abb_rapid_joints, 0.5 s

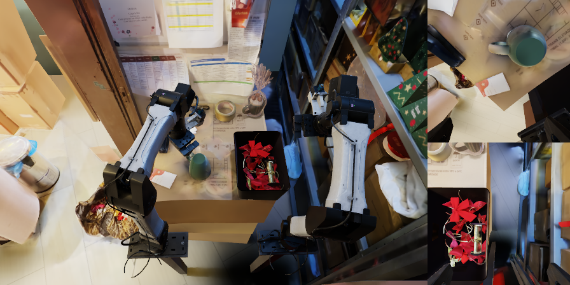R joints -13 77 98 -84 -5 -12, 277 -279 308, 46 -1 -89, 0 -100 1, 95. L joints -19 93 96 -87 -5 28, 290 148 219, 12 5 -99, -72 -68 -13, 95. Camera -172 39 921, 55 -1 -83, -2 -100 0
T_ROB_R: MoveAbsJ [-13.0,77.3,98.0,-83.8,-5.4,-12.2], vmax, fine, tool0;
T_ROB_R: g_MoveTo 94.6;
T_ROB_L: MoveAbsJ [-18.8,93.3,96.1,-87.2,-5.1,28.1], vmax, fine, tool0;
T_ROB_L: g_MoveTo 94.6;

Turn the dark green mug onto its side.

T_ROB_L: MoveAbsJ [-28.0,105.3,103.0,-91.9,-8.4,37.1], vmax, fine, tool0;
